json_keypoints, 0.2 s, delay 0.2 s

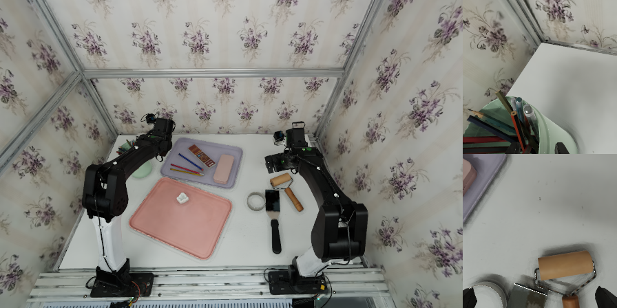R 404 -267 186, 55 14 -82, 25 -97 1, 84. L 532 309 190, 58 68 -45, 51 -73 -45, 22. Camera -138 -63 878, 65 -2 -76, -2 -100 1
{"right": {"points": [337.7, -283.7, 284.7, 390.4, -216.5, 185.6, 417.0, -317.4, 186.2]}, "left": {"points": [463.1, 227.7, 244.6, 543.0, 293.9, 180.7, 521.4, 324.7, 199.4]}}

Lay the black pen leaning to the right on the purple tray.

{"right": {"points": [337.7, -283.7, 284.6, 390.5, -216.3, 185.6, 417.0, -317.5, 186.1]}, "left": {"points": [463.4, 229.6, 245.9, 542.8, 297.4, 183.0, 520.7, 327.8, 202.0]}}
